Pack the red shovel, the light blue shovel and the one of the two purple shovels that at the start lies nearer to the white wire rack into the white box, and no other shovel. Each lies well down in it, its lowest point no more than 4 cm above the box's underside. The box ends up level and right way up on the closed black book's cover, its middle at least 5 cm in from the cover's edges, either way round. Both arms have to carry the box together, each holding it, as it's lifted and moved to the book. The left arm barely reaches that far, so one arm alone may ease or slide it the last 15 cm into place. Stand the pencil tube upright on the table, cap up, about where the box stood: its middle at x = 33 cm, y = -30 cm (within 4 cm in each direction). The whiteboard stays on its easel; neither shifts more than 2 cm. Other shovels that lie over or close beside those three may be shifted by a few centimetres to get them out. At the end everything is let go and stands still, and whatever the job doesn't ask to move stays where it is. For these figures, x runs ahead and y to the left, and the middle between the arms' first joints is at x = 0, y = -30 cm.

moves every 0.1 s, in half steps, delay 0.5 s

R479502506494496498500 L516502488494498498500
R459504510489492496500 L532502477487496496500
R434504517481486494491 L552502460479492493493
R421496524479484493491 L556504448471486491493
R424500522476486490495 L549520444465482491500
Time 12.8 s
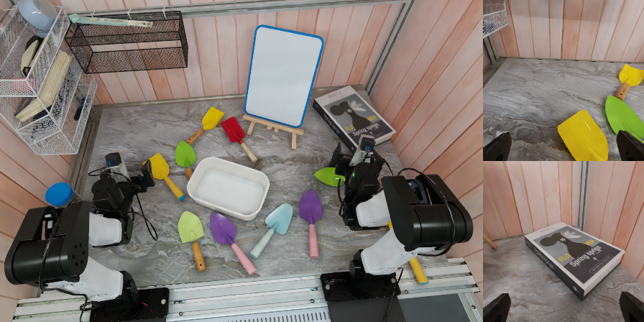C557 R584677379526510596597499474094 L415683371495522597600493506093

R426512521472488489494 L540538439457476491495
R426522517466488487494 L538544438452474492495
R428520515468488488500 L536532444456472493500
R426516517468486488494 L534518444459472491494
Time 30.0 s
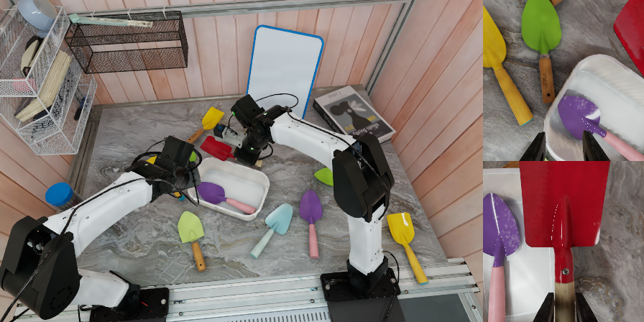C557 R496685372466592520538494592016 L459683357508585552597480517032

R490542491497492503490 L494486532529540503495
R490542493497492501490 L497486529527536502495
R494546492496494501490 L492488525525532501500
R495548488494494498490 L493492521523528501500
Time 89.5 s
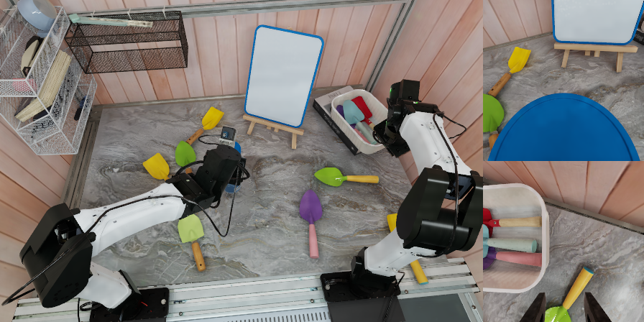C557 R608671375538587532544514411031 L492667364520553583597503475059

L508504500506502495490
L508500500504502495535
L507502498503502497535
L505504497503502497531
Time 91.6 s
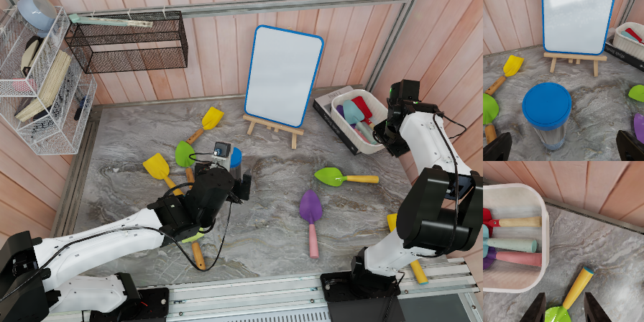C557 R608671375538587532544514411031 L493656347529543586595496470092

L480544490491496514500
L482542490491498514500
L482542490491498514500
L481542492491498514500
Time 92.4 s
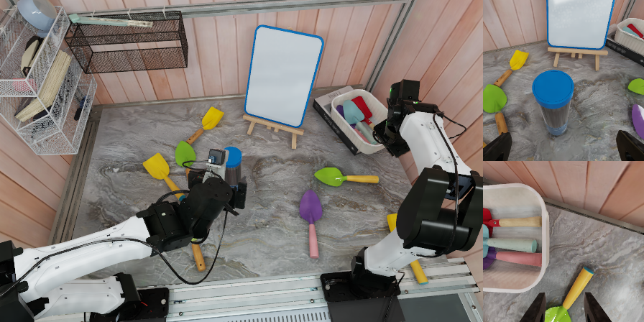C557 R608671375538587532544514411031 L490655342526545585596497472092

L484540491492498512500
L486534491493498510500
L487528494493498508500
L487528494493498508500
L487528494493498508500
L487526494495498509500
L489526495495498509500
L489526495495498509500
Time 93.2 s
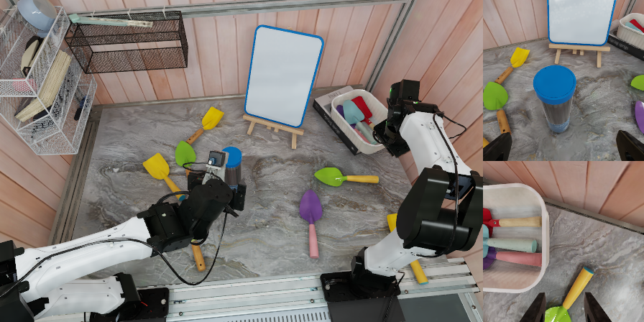C557 R608671375538587532544514411031 L489657342525547585596498472092

L489526495495498509500
L489526495493498508500
L489526495493498508500
L489526495493498508500
L490526493495500509500
L492524493495500509500
L491522495496500507500
L491520495496498507500
L491520495496500507500
L493520496496500507500
L492520498496498507500
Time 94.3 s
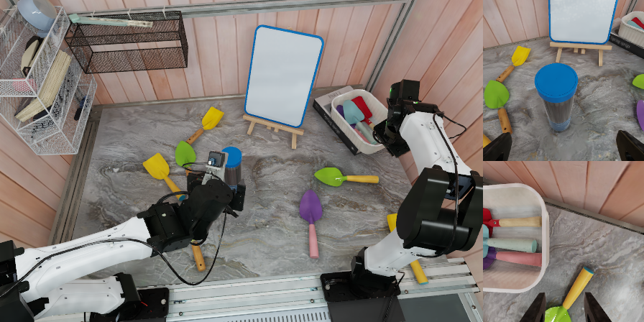C557 R608671375538587532544514411031 L489657342525547585596499472092

L493520496496500505500
L493518496496500505500
L493518496496500505500
L495518496496500505500
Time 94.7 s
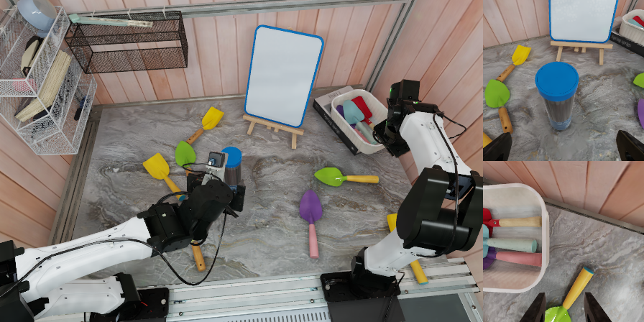C557 R608671375538587532544514411031 L489658341524548584596499473092

L495518496496500505500
L495518496496500505500
L495518496496500505500
L495518496496500505500
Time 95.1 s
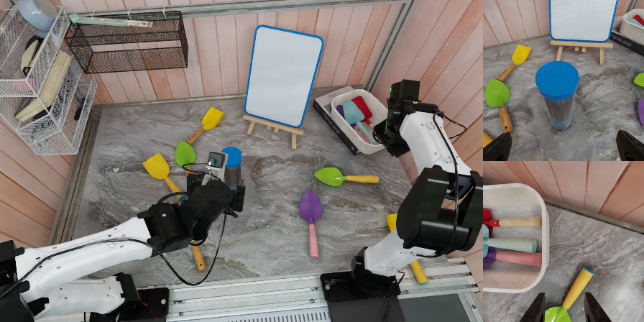C557 R608671375538587532544514411031 L489658341524548584596500473092

done
